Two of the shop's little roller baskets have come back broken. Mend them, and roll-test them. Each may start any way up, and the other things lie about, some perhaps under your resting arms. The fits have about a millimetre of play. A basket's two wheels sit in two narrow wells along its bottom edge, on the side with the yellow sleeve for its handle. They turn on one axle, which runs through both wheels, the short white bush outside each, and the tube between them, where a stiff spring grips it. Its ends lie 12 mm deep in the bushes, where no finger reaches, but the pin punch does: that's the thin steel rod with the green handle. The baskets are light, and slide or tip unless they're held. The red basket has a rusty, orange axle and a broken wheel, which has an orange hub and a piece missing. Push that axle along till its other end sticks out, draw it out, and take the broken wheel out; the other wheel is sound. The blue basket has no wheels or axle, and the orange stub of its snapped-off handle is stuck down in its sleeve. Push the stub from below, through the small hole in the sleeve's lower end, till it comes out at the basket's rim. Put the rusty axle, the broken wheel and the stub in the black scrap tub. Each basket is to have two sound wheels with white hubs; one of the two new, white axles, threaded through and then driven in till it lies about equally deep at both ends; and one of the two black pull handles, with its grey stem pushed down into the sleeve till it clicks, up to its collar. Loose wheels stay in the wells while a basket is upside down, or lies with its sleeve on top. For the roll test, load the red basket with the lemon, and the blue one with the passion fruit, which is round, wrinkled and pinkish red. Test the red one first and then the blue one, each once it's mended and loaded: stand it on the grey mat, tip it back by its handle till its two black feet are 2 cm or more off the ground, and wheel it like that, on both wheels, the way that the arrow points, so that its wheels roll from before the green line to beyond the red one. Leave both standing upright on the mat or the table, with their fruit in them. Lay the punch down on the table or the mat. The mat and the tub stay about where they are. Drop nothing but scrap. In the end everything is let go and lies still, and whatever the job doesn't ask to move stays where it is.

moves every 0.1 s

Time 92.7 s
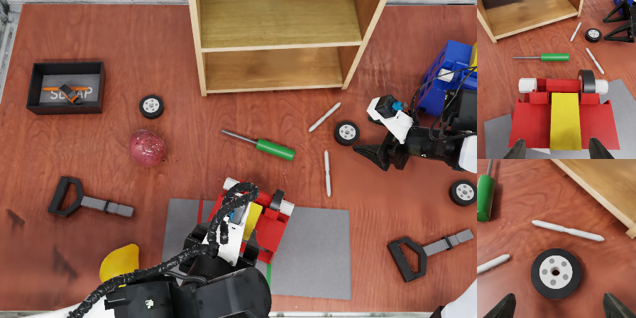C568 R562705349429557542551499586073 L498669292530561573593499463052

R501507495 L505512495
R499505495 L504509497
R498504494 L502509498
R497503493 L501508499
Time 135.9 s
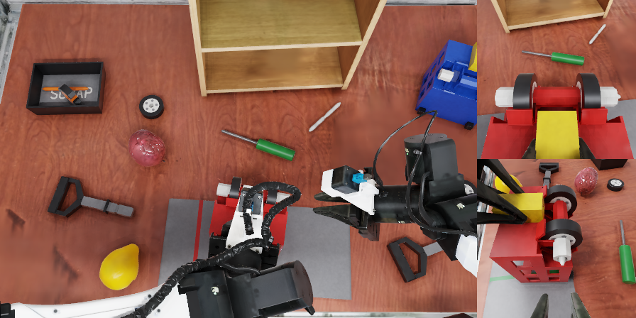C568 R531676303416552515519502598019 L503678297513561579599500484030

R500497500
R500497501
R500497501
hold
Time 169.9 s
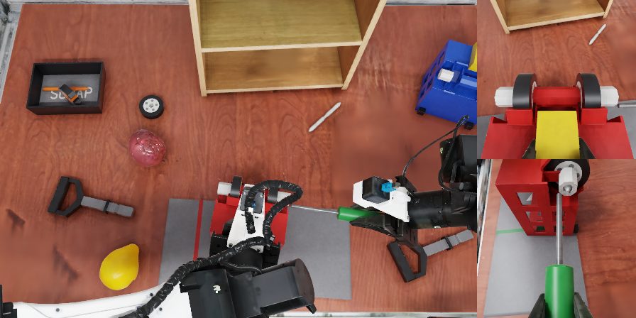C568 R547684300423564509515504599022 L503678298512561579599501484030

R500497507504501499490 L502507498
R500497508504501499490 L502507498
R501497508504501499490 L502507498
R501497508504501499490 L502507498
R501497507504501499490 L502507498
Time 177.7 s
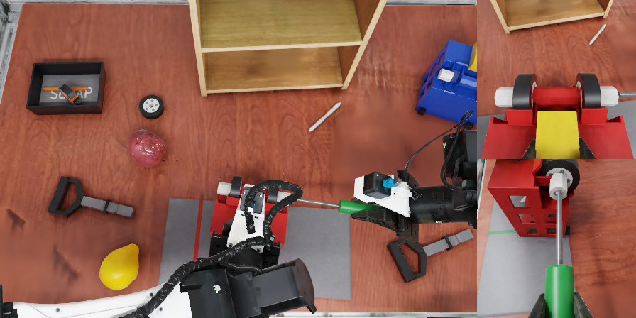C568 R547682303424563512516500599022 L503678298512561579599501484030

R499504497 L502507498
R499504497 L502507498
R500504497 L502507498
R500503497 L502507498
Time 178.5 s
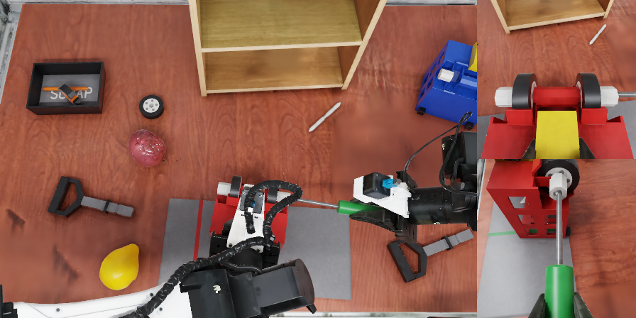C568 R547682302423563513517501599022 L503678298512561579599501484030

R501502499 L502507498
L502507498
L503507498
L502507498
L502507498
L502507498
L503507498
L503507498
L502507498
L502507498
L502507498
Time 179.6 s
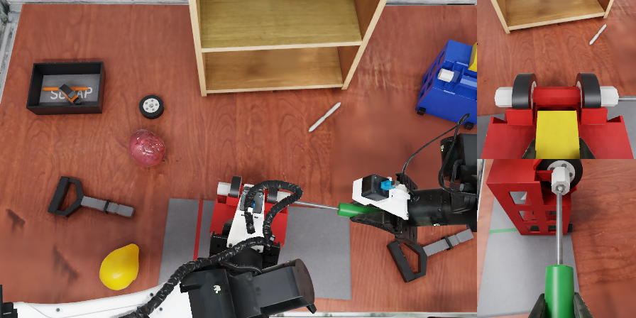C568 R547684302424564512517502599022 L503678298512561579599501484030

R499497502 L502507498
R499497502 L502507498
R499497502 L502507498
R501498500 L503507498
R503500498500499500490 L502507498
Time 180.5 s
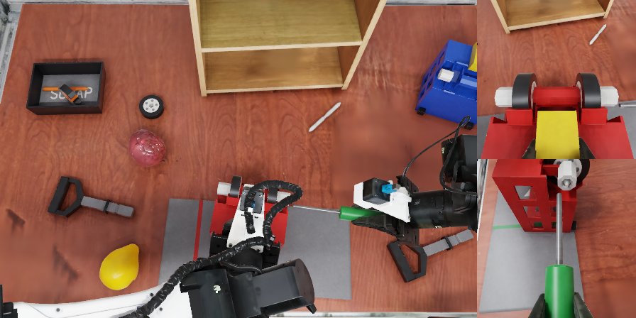C568 R548684300425565510515502599022 L503678298512561579599501484030

R503496505501502502490 L503507498
R503496506501503502490 L502507498
R500496506501503502490 L502507498
R497496506501502502490 L502507498
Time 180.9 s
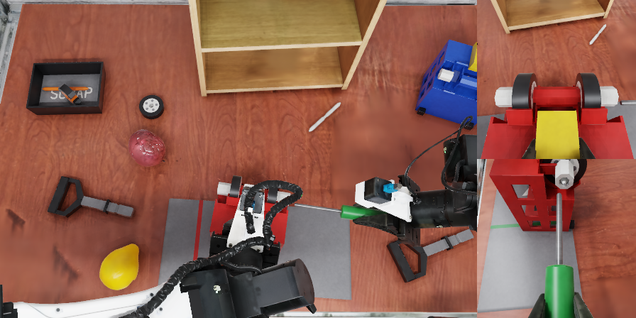C568 R549684301425565511516501599022 L503678298512561579599501484030

R495496505 L502507498
R493496503500501502490 L502507498
R494496502 L502507498
R496496502 L502507498
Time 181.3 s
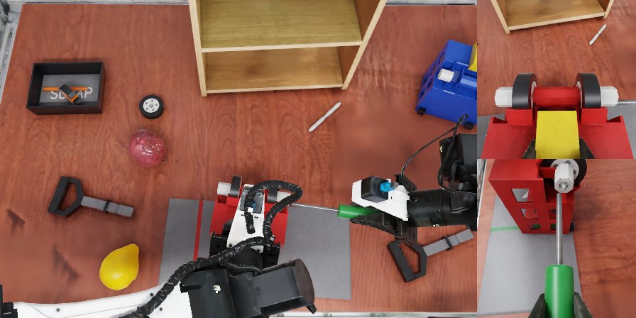C568 R547684301425565511515502599022 L503678298512561579599501484030

R498497502 L502507498
R499496502 L502507498
R499497502 L502507498
R499497502 L502507498
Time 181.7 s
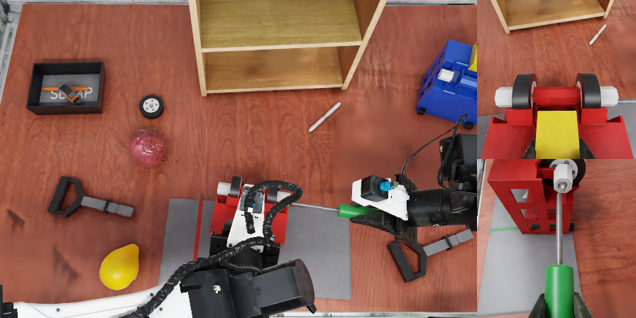C568 R547684301425565511516502599022 L503678298512561579599501484030

R499497502 L502507498
R499497501 L502507498
R499497501 L502507498
R499497500 L502507498
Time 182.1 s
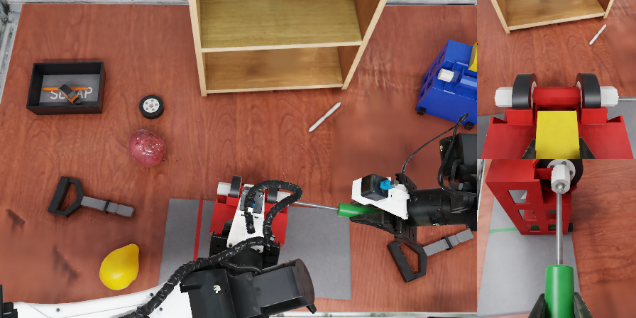C568 R547684302424565511517502599022 L503678298512561579599501484030

R499497500 L502507498
R499498500 L502507498
L502507498
L502507498
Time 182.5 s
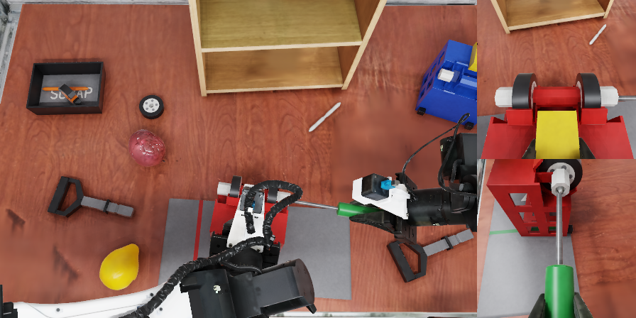C568 R547683302424564512517502599022 L503678298512561579599501484030

L502507498
L502507498
R500500500 L503507498
R500499501 L502507498
L502507498
R500499503 L502507498
R499499503 L502507498
R498499503 L502507498
R497499503 L502507498
R497499503 L502507498
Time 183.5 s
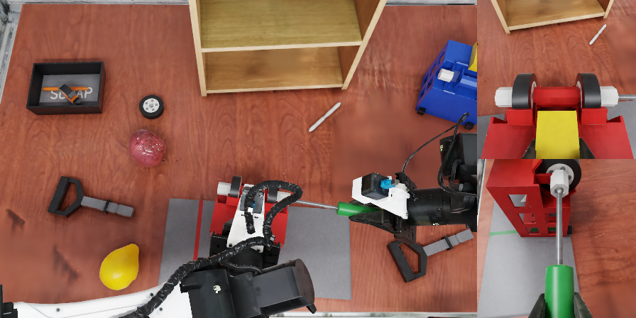C568 R547683302424564512517502598022 L503678298512561579599501484030

R496499503 L502507498
R496499504 L502507498
R495499505502500500490 L502507498
R495499505 L502507498
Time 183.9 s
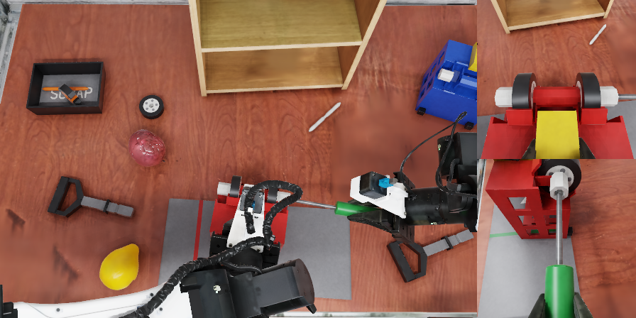C568 R546683302424563512517503598022 L503678298512561579599501484030

R493499504 L503507498
R491500502502499499490 L502507498
R493500502 L502507498
R496501502 L503507498
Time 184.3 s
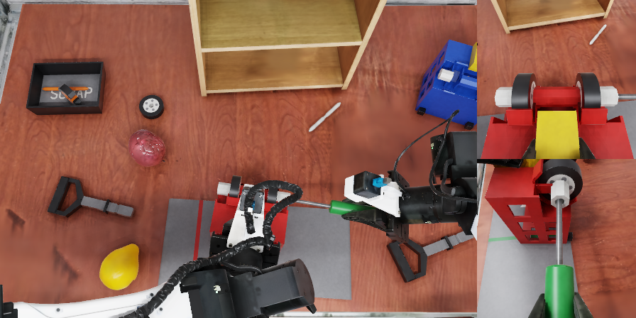C568 R544683302423563512517502599022 L503678298512561579599501484030

R499502501 L502507498
R500502501 L502507498
R500502501 L503507498
R500502501 L502507498
L503507498
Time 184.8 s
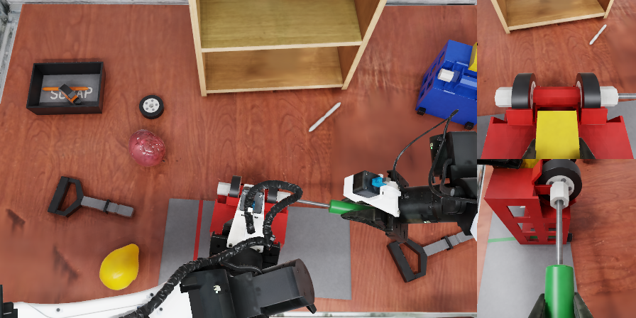C568 R543683303423563512517501599022 L503678298512561579599501484030

R500502501 L502507498
R501502501 L502507498
R501502500 L502507498
R501502500 L502507498
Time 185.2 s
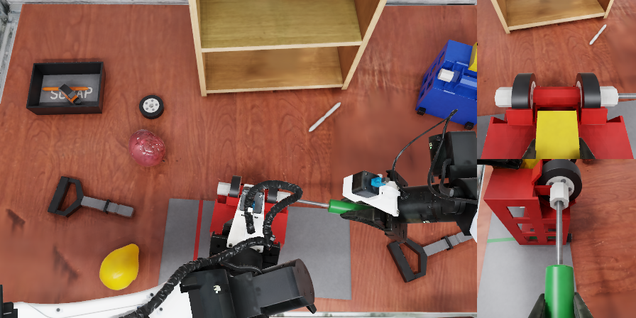C568 R543683303423563512516501599022 L503678298512561579599501484030

R501502500 L503507498
L502507498
L503507498
L502507498
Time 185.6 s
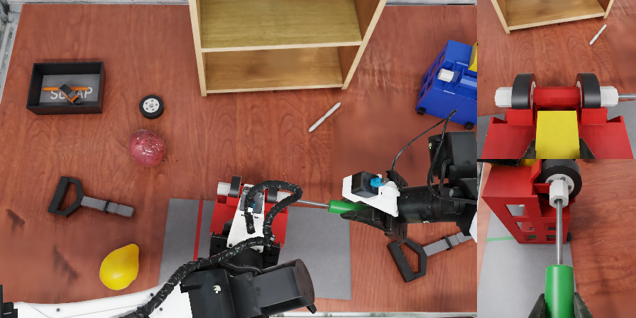C568 R543683303424564512517501599022 L503678298512561579599501484030

L502507498
L502507498
R515500497 L502507498
R530501495 L503507498
R532501494 L502507498
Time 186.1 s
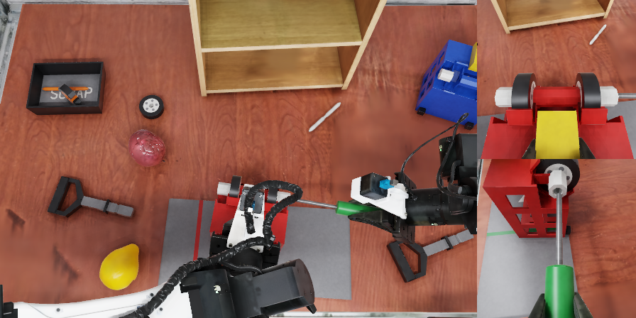C568 R548684302424564514519501598022 L503678298512561579599501484030

R521510506499499500490 L502507498
R507516519501498500490 L502507498
R503523531 L502507498
R503517530504500500490 L502507498
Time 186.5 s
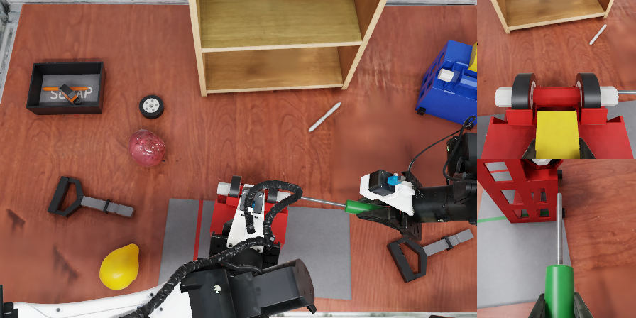C568 R552691306425565512519505598022 L503678298512561579599501484030

R502517534505502500490 L502507498
R501517538506502499490 L502507498
R501523543504503499490 L502507498
R501519537503503499490 L502507498
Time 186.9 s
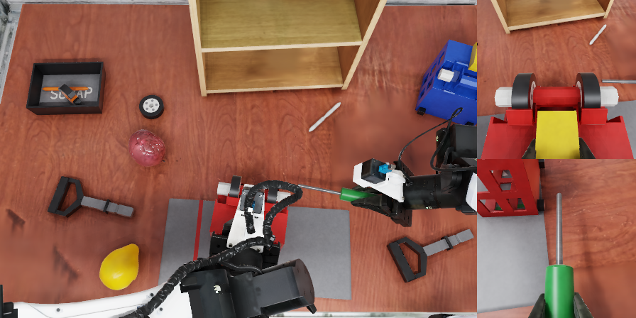C568 R552698314425565514521503598022 L503678298512561579599501484030

R502521536504504499490 L501503498
R501524536504504499490 L500499499
R501524533503503499490 L499497500
R501523526503502499490 L499482500
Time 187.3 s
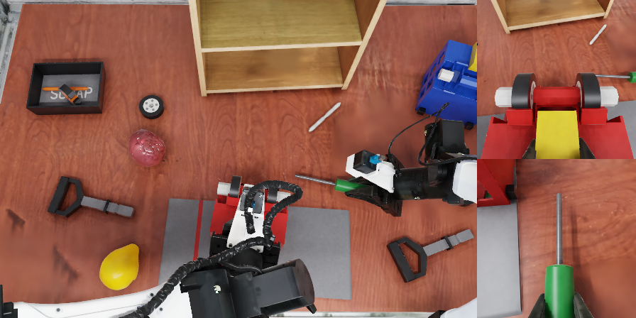C568 R552707321426566516524503597022 L503678298512561579599501484030

R502520518504501500490 L499467499
R501515513504501500490 L500464500
R501510509 L497460502503504498490
R500506505 L495454507506507496490
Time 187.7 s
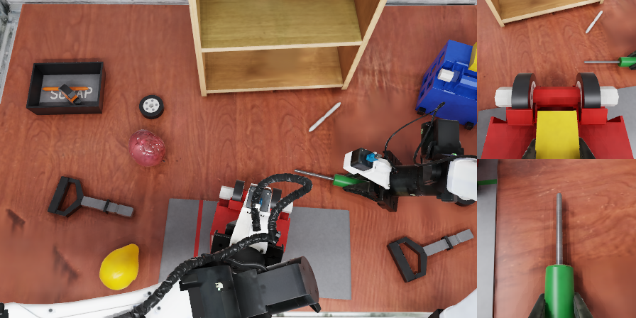C568 R552710324427565519525499597022 L504676296512567573598504480030

R500504502 L494455509508513494490
R500505500 L493457512509517492490
R500505499 L495458517511519489490
R500505499 L499459519512521488490
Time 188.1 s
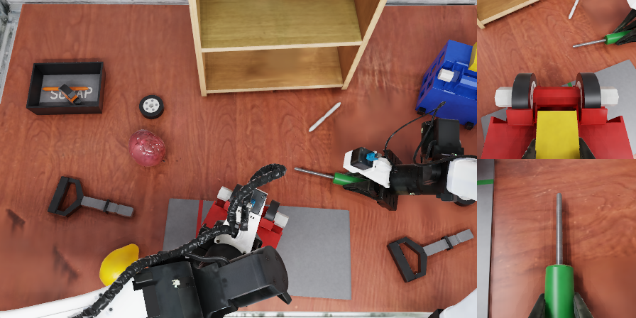C568 R552711325427565520525498597022 L500675293527572564590506456030

R500505499 L503459519512522487490
R500503499 L506460517512523486490
R500502500 L507460516512524486490
R500502499 L508460515512525486490
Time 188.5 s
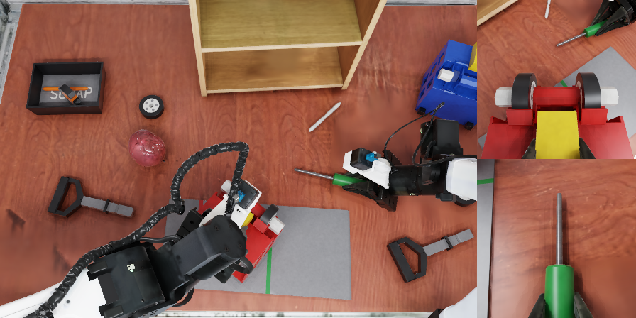C568 R552711325427565520525499597022 L497676295544573553576502435030

R500502499 L509468514512519486490
R501502499 L511476513512513487490
R501502499 L511476513512506487490
R501502499 L510481513510501488490
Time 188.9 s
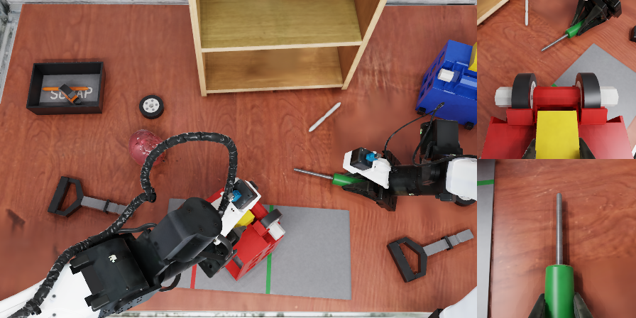C568 R552711325426564520525499597022 L498676296555570545563501423030

R501502499 L507486514509497489490
R501502499 L505489514508495490490
R501502499 L502492515507494491490
R501502500 L500492514506493493490
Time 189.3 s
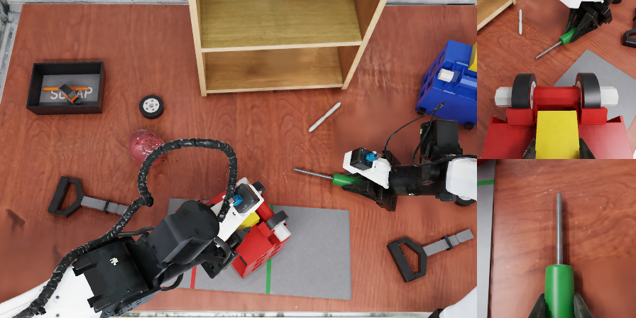C568 R552711325426564520525499597022 L500677296560566546560500420030

L499494514505492494490
L498496514504492495490
L497499514504492496490
R501501500 L496501513503492496490
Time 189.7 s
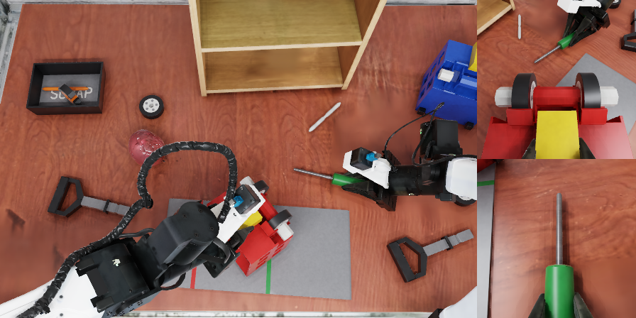C568 R552711325426564519525499597022 L501678297562563547560500420030

L494501512502491497490
L493501512502491498490
L492500511501491498490
L492500511501491499490
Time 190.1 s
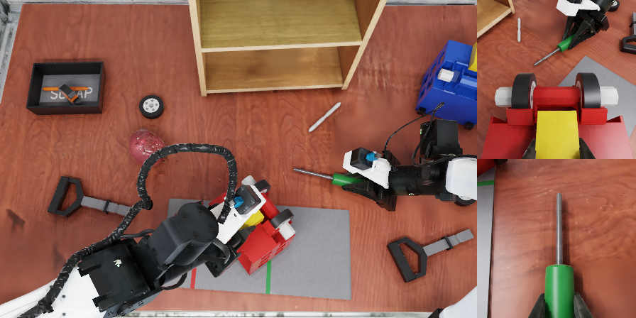C568 R552711325426564519525499597022 L502678297563562547560501420030

L491500511501491499490
L491500511501491499490
L491500511501491499490
L491500511501491499490
L491500511501491499490
L491500511501491499490
L491500511501491499490
L491500511501491499490
L491500511501491499490
L491500511501491499490
L495500505500495500490
L499500500500500500490
L499500500500500500523
L499500500500499500523
L498500501500498500520
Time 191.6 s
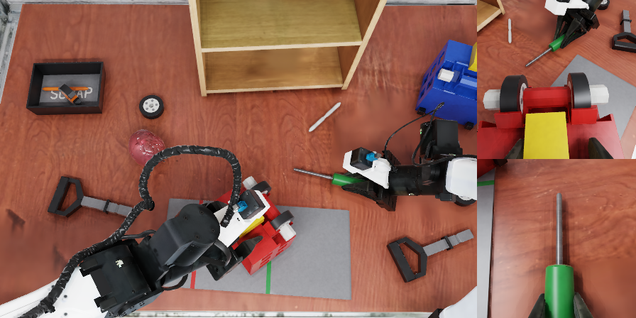C568 R552711325426564519525499597022 L503678295565562543555500417051

L493499507501494500500
L493499508500494500500
L493499508500493500500
L493499507500493500500
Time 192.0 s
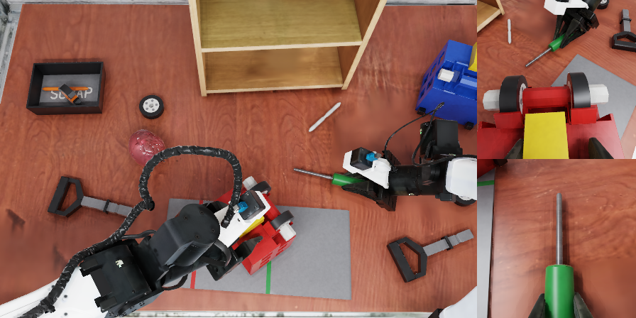C568 R552711325426564519525499597022 L503678295565562543555501416051

L494499507500494500500
L494499507500494500500
L495499505500495500500
L489493499501496501500
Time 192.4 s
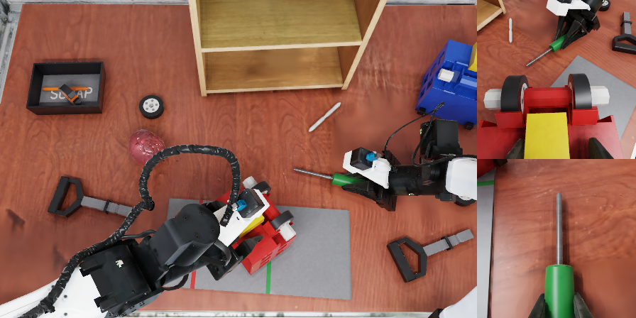C568 R552711325426564519525499597022 L503678295565562544557499418051

L483487494501497501500
L479476487
L481464484
L489458486504502496500
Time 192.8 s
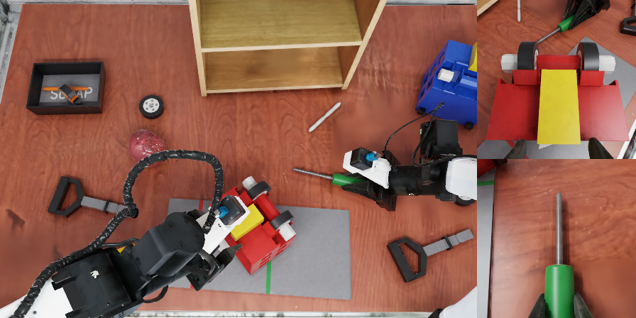C568 R552711325426564519525499597022 L493678290557570543560500420051

L513450493505504494500
L535443500506505492500
L549439503507505491500
L542447505507504490500
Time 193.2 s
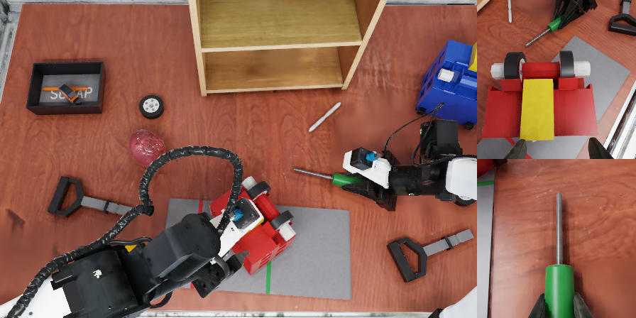C568 R552711325426564519525499597022 L499671287556573539557500418051

L543453505507504490540
L547457504506504490540
L558457503506506490523
L549457504507505488500
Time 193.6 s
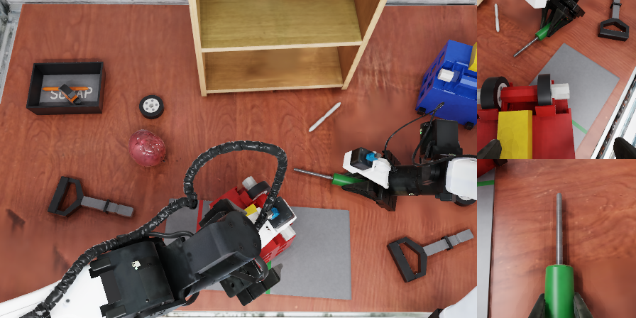C568 R552711325426564519525499597022 L509669287554576536554501416093

L549461505507504488500
L552465504506505488500
L562467503506506488500
L552467503506505487500
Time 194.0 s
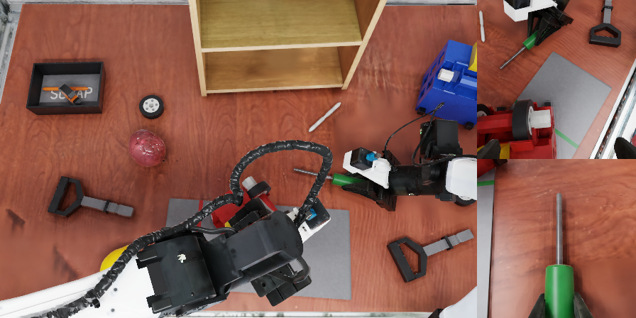C568 R552711325426564519525499597022 L518670287553578534552502414094

L552469503506505486500
L555471503506505485500
L565474503506506485500
L556472503506505485500
